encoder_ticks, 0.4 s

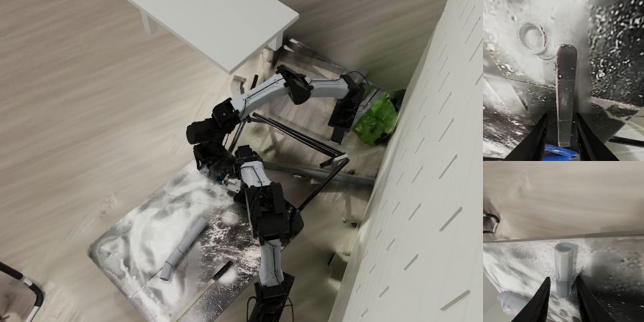R joints 49 151 137 -54 -4 82, 382 56 20, 20 33 -92, -51 -77 -38, 37. L joints -56 109 70 -52 1 -49, 183 124 13, -2 1 -100, -13 -99 -1, 40. Camera -65 780 1506, 19 -46 -87, -92 -39 0
2607,3761,3605,1433,2006,2986,37,1410,3291,2844,1457,2054,1490,40

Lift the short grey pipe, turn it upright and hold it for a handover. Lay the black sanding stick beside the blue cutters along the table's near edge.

2609,3792,3620,1445,2012,2989,32,1409,3303,2823,1500,2052,1492,36
